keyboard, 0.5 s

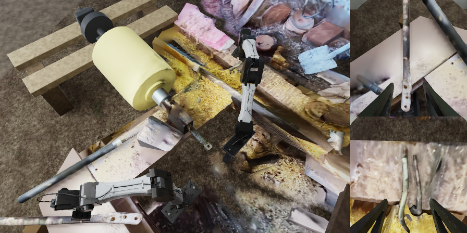R 438 1149 1038, 21 95 25, 74 1 -67, 84. L -385 1015 115, -41 91 -7, -3 7 100, 59. Camera 1208, 0 88 48, 100 0 0

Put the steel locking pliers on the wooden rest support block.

R> d1 f17 x1
